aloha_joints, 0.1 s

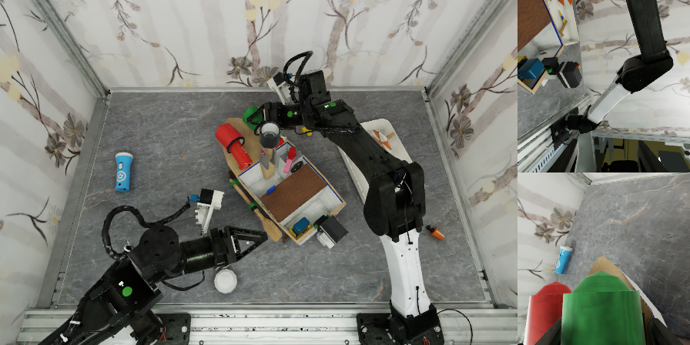R joints 23 136 124 -28 -43 23, 518 34 147, 22 84 -50, 43 -55 -72, 70. L joints -45 43 33 0 28 -78, 152 39 268, 28 -94 -18, -10 -21 97, 54. Camera 2 36 858, 45 0 -89, 0 -100 0
[-0.790, 0.745, 0.580, -0.001, 0.485, -1.359, 0.53, 0.393, 2.377, 2.167, -0.484, -0.749, 0.396, 0.69]

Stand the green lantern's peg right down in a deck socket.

[-0.790, 0.745, 0.580, -0.001, 0.485, -1.359, 0.53, 0.358, 2.298, 2.108, -0.523, -0.764, 0.369, 0.70]
